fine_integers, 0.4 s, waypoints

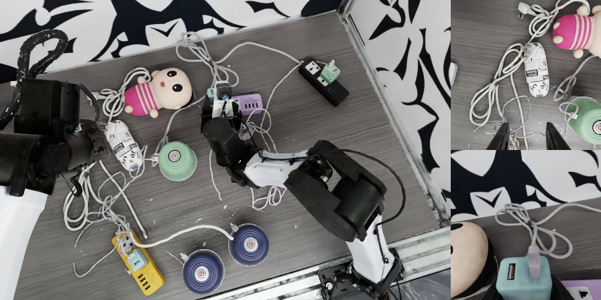R 512 -83 70, 96 -9 -27, -12 -99 -12, 42. L 396 202 224, 41 8 -91, 16 -99 -1, 36. Camera 147 -4 772, 30 -9 -95, -26 -96 1
51201,-8314,7012,-24688,2635,-18910,4224,39624,20187,22429,-30162,-2412,-6496,3635

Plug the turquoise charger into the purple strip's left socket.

51191,-8313,5594,-24750,2581,-18905,0,39630,20203,22436,-30162,-2412,-6496,3616
